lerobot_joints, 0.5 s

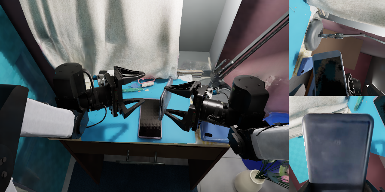R joints 13 102 36 50 -55 101, 352 -4 142, 35 92 -16, -44 1 -90, 68. L joints -1 105 39 49 62 -90, 388 72 143, 43 -89 -14, 29 -1 96, 85. Camera 46 38 581, 59 4 -81, 6 -100 -1
{"right_j1.pos": 13.4, "right_j2.pos": 102.2, "right_j3.pos": 36.0, "right_j4.pos": 49.6, "right_j5.pos": -54.8, "right_j6.pos": 100.9, "right_grip.pos": 72, "left_j1.pos": -1.4, "left_j2.pos": 105.1, "left_j3.pos": 39.1, "left_j4.pos": 49.0, "left_j5.pos": 61.8, "left_j6.pos": -90.3, "left_grip.pos": 90}

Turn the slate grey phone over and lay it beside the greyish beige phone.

{"right_j1.pos": 14.9, "right_j2.pos": 107.9, "right_j3.pos": 37.0, "right_j4.pos": 66.5, "right_j5.pos": -60.1, "right_j6.pos": 101.4, "right_grip.pos": 61, "left_j1.pos": -2.3, "left_j2.pos": 106.5, "left_j3.pos": 40.7, "left_j4.pos": 52.2, "left_j5.pos": 62.9, "left_j6.pos": -92.6, "left_grip.pos": 90}
